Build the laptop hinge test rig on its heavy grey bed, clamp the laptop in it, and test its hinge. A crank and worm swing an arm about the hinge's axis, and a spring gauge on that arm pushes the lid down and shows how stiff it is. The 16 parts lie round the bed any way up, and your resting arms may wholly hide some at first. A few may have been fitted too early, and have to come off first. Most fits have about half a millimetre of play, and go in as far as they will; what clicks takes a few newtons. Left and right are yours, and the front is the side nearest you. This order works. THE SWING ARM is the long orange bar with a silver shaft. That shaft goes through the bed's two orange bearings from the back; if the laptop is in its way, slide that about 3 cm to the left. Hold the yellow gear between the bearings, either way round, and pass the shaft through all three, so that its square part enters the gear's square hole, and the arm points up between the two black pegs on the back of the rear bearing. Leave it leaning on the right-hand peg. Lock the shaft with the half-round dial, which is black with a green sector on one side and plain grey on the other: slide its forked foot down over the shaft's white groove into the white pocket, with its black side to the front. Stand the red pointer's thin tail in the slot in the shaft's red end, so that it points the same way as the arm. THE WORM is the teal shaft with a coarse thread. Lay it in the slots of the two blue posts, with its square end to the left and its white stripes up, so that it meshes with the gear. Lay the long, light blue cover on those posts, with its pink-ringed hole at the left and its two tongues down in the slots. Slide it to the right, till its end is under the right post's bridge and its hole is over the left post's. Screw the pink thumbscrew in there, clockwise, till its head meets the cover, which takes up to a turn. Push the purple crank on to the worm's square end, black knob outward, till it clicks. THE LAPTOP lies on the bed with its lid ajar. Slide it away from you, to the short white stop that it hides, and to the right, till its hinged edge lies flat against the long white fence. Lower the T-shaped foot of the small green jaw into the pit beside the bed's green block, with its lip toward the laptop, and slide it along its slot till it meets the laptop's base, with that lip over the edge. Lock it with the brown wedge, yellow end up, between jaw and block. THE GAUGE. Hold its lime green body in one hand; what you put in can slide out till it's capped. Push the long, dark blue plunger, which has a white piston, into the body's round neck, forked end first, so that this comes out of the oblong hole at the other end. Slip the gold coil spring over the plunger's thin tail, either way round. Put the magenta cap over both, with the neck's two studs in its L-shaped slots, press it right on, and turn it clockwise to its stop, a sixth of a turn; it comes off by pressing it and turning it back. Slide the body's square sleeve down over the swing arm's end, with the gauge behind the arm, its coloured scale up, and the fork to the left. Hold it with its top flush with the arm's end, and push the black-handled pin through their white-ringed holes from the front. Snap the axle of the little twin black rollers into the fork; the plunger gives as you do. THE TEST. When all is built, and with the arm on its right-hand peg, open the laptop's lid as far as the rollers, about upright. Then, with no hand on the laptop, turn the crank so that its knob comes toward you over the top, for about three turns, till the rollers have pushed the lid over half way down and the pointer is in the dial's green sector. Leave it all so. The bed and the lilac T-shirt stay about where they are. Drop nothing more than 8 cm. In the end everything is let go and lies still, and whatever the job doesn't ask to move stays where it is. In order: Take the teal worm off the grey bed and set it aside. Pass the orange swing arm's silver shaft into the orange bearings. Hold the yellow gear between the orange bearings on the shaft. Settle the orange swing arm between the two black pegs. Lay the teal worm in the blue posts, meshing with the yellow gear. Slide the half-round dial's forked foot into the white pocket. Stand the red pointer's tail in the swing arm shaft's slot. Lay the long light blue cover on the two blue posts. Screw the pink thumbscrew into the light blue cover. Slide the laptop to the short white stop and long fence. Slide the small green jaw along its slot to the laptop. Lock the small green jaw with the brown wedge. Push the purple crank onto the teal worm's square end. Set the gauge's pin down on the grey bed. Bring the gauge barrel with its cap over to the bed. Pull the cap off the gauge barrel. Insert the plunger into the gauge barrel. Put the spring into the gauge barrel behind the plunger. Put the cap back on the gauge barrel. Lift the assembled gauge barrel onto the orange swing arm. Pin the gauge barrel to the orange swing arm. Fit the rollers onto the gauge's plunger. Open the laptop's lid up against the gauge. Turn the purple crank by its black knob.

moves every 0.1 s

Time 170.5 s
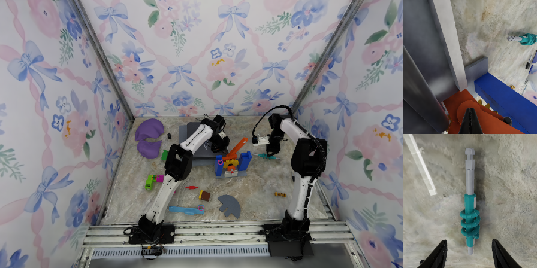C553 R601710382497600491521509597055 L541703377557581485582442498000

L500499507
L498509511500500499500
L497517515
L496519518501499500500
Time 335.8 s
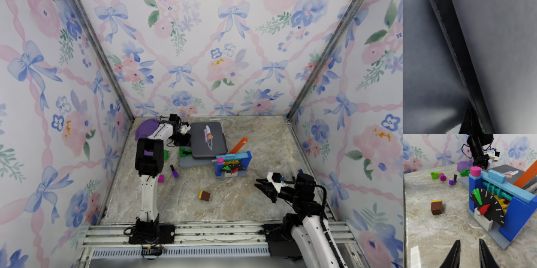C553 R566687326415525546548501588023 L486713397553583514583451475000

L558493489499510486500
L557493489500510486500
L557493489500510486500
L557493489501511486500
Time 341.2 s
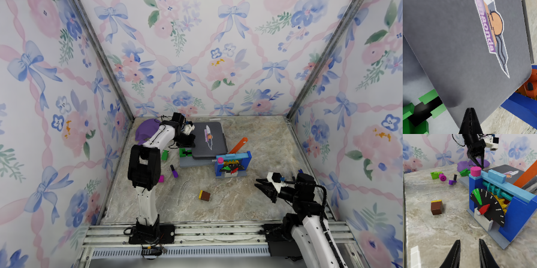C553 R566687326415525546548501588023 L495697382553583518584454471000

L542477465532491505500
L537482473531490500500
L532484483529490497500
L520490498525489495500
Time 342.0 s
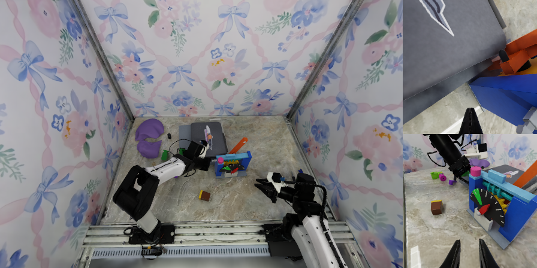C553 R566687326415525546548501588023 L513703361553575540583461461000

L497495519511493499500
L496500517509494500500
L495504515508494501500
L494506516507494502500
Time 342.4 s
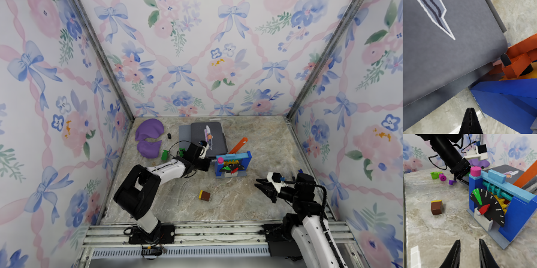C553 R566687326415525546548501588023 L513705361554573542583461460000

L493506516506494502500
L493504517506494502500
L493504517506494502500
L493504516506494502500
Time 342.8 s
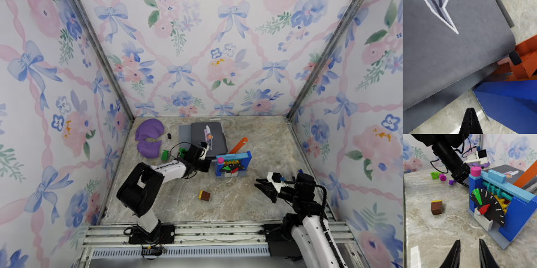C553 R566687326415525546548501588023 L514709362554573542583461460000

L494504516506494502500
L493502515506494502500
L493500515506494502500
L493499515506494502500
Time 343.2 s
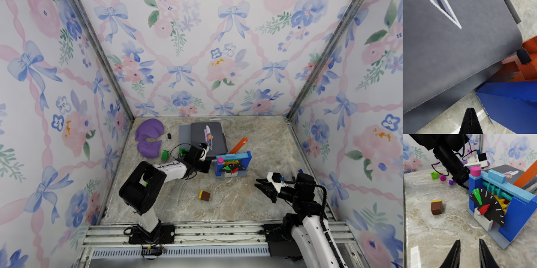C553 R566687326415525546548501588023 L514711362554572542583461460000

L493498515506494503500
L492498514505494503500
L492497514505494503500
L492496514505494503500
L492496514505494503500
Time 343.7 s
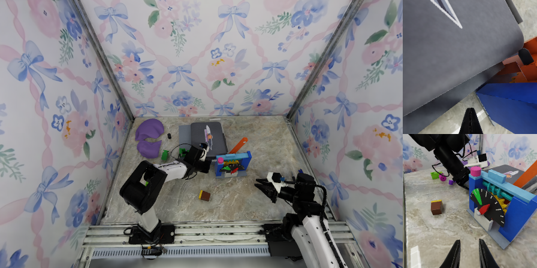C553 R566687326415525546548501588023 L514711362554572543583461460000

L492496514505494503500
L493496513505495502500
L495496511504496501500
L497496508503497501500
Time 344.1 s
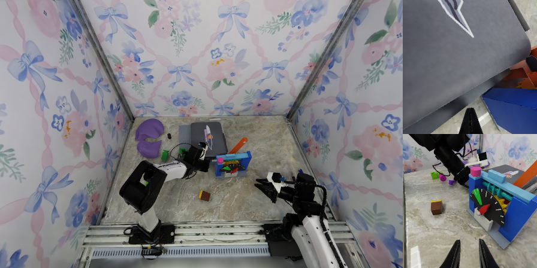C553 R566687326415525546548501588023 L512711365551572547586464462000

L499497504
L501498502
L502497501
L502497500
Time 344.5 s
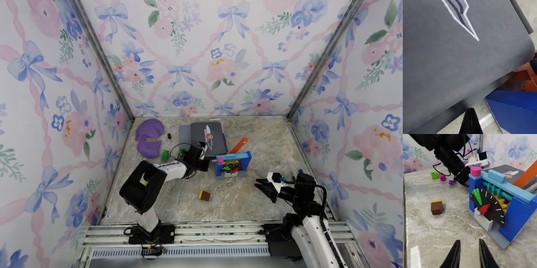C553 R566687326415525546548501588023 L511711366549572549586466463000

L502497500
L502498500
L502499500
hold
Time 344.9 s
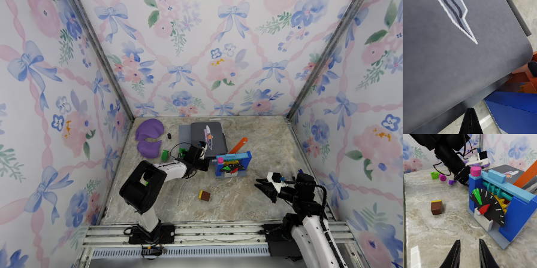C553 R566687326415525546548501588023 L512710366550572549586466463000

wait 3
L501502503500501499500
L502503506
L502503508
L500503510
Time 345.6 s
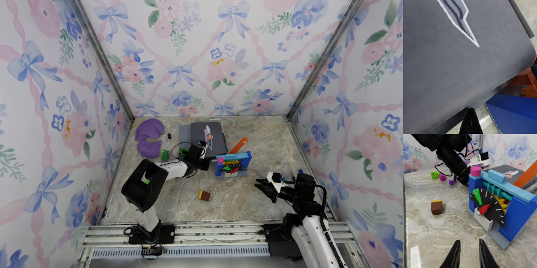C553 R566687326415525546548501588023 L512711368550572548586465463000

L498502510500500500500
L497502511501500501500
L497503510501500502500
L495504509
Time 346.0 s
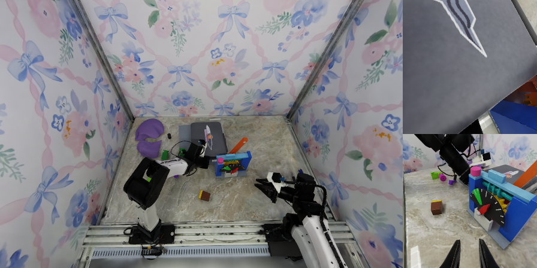C553 R566687326415525546548501588023 L512712370550572548586464464000

L494502511
L494500513502499502500
L494499515503498503500
L492499517503497503500
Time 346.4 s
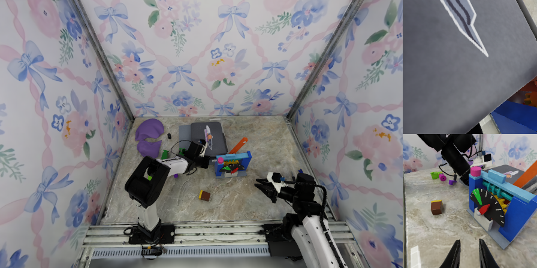C553 R566687326415525546548501588023 L512713370551573545586463464000

L491500519504497503500
L490500521505496504500
L489500520506496504500
L489500519506496504500
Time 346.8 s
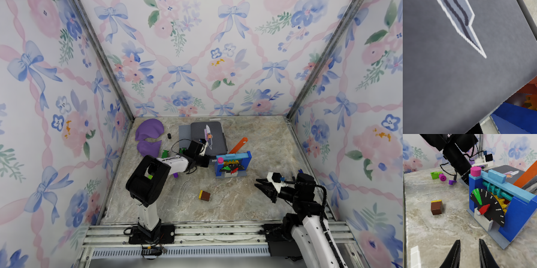C553 R566687326415525546548501588023 L513713371551574544586463464000

L489500517506496504500
L489500517506496504500
L489500517506496504500
L489500517506496503500
L489500517505496504500
L489500517506496504500
L490495522508495502500
L491489527510494501500
L493484531512494500500
L494478536514493498500
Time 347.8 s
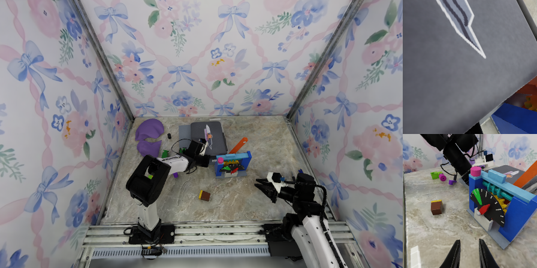C553 R566687326415525546548501588023 L513713371551574544586463464000

L495474539516493497500
L496469542517492496500
L496470540517493497500
L496471538516493497500
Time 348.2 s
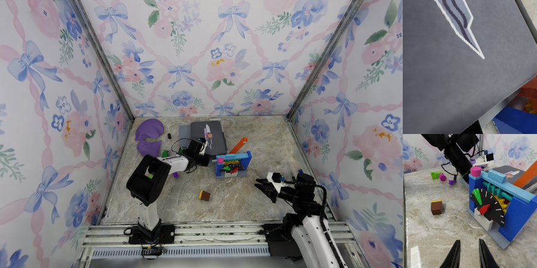C553 R566687326415525546548501588023 L512713372551573545586463464000

L496471538516493497500
L496471538516493497500
L496471538517493497500
L496470538517493497500
L496471538517493497500
L496471538517493497500
L498475530514495497500
L500480522511496498500
L500480521511496498500
L500484516509497498500
L500487511507498498500
L500489507506499499500
L500489507506499499500
L501491504505499499500
L501493502504499499500
L500494499503500499500
L499496498502500499500
L499497496501500500500
L499498494
L498498495
L498498495
L498498495
L498498495
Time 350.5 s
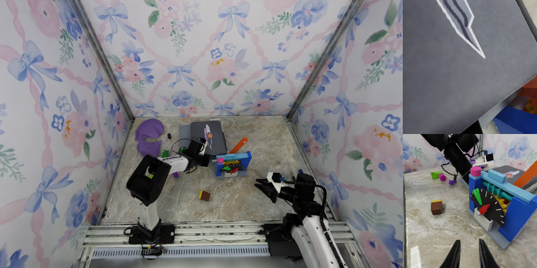C553 R566687326415525546548501588023 L512713372551573545586463464000

L498498495
L499498496
L499498497
L500498499
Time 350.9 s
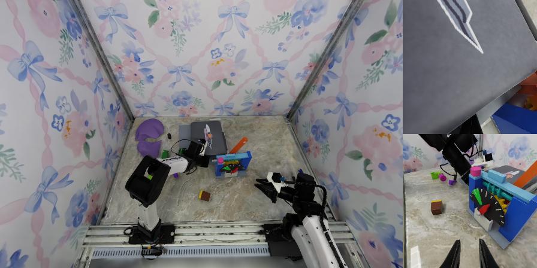C553 R566687326415525546548501588023 L512713371550573546586463464000

hold
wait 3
L499498497
L499497494
L498494490
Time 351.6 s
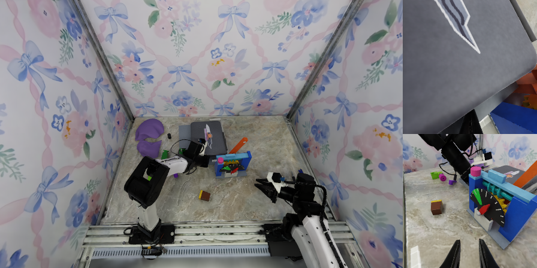C553 R566687326415525546548501588023 L512711371551572547586463464000

L497493487
L489492485499501500500
L482491484499501499500
L472491485501500499540
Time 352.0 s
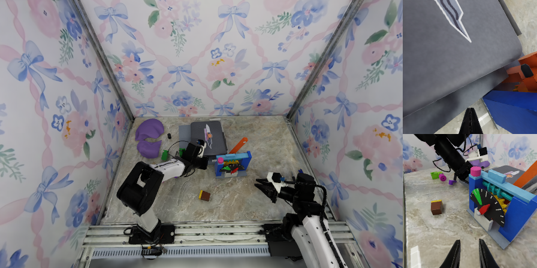C553 R566687326415525546548501588023 L509707366552571548585463463006

L466491486502501499540
L452495493504500503540
L442498499506499507515
L433505507506498511508
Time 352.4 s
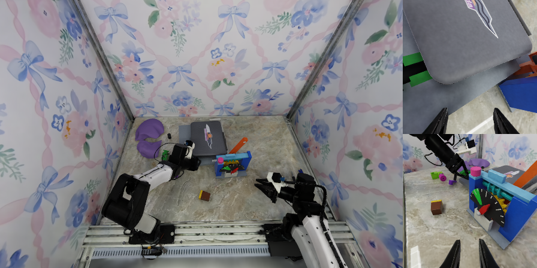C553 R566687326415525546548501588023 L493704364547570555588467467053

L429510512506497515500
L430513515504497517500
L430515516503497518500
L431514516501497518500
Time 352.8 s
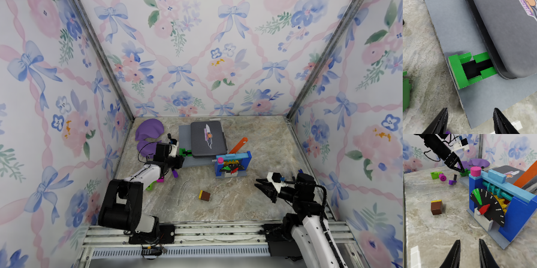C553 R566687326415525546548501588023 L469705369531572562595481474053

L432515517500497517500
L441514517498498515500
L450512517498499513500
L464509513498500510500
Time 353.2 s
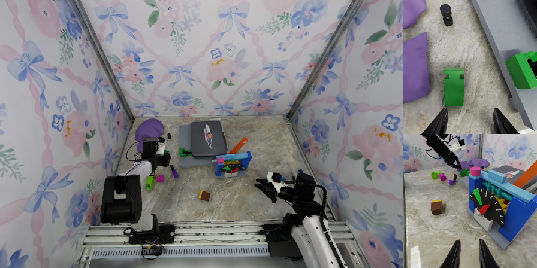C553 R566687326415525546548501588023 L450708374517575563598494481053

L474509510498501508500
L485509506498502505500
L492508504497502504500
L495507503498502502500
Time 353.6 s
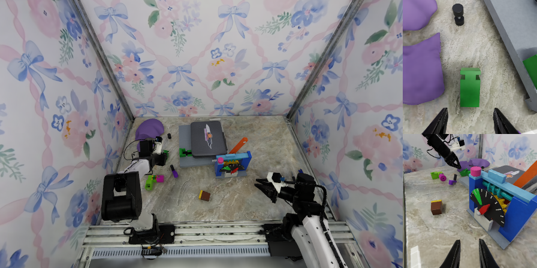C553 R566687326415525546548501588023 L446708375514576563598498480053

L496506503
L496506503
L496506503
L497505502
